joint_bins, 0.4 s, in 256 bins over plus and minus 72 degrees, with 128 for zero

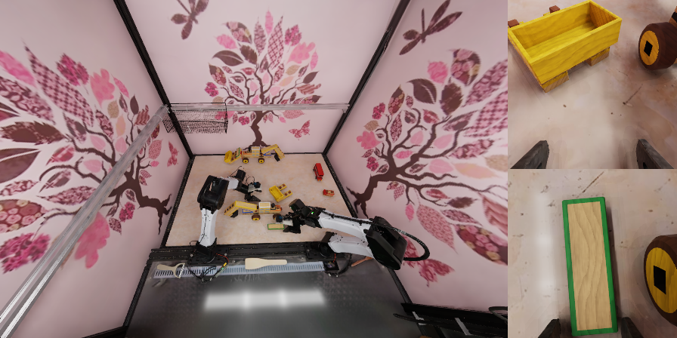R joints 42 67 23 -24 -20 -39, 127 -115 18, 3 49 -87, 100 -9 -1, 44. L joints -21 122 71 -20 59 69, 334 23 26, -16 -85 -51, -98 18 0, 65. Camera -140 80 871, 64 -3 -77, -4 -100 0

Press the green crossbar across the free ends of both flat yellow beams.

129 132 131 129 127 125 120 128 128 128 128 128 128 178
